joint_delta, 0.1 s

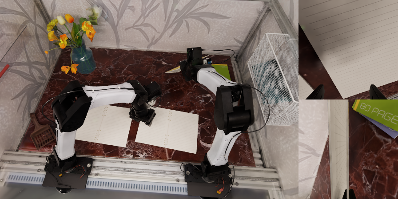R joints 13 107 76 -14 4 75, 498 -204 132, 71 9 -70, -62 -40 -68, 2. L joints -52 113 82 -55 9 -29, 212 -11 54, -8 -15 -99, -39 -90 17, 61. Camera -162 -43 860, 53 2 -85, 6 -100 2

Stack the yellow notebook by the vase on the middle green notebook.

R472504503563574554498 L502500497485499497501
